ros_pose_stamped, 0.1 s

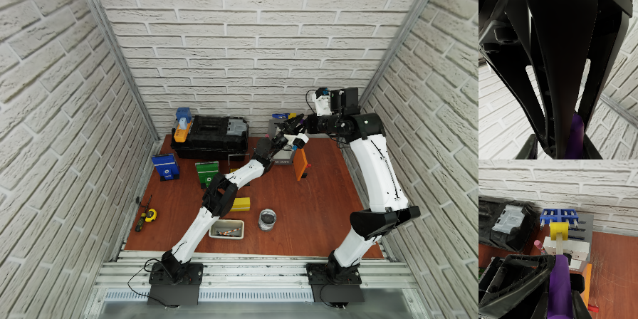R 443 -195 402, 75 24 -61, 22 -97 -11, 20. L 469 -187 393, 35 -71 62, -18 -70 -70, 34. Camera -117 68 885, 62 0 -78, 0 -100 1
right_pose: {position: {x: 0.4433, y: -0.1954, z: 0.4024}, orientation: {x: -0.895, y: -0.076, z: -0.428, w: 0.096}}
right_gripper: {position: 0.0197}
left_pose: {position: {x: 0.4685, y: -0.1871, z: 0.3933}, orientation: {x: 0.198, y: -0.390, z: 0.899, w: 0.013}}
left_gripper: {position: 0.0342}

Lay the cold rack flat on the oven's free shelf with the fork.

right_pose: {position: {x: 0.4392, y: -0.1975, z: 0.4094}, orientation: {x: -0.892, y: -0.075, z: -0.436, w: 0.094}}
right_gripper: {position: 0.0000}
left_pose: {position: {x: 0.4747, y: -0.1828, z: 0.3899}, orientation: {x: 0.206, y: -0.392, z: 0.897, w: 0.007}}
left_gripper: {position: 0.0353}
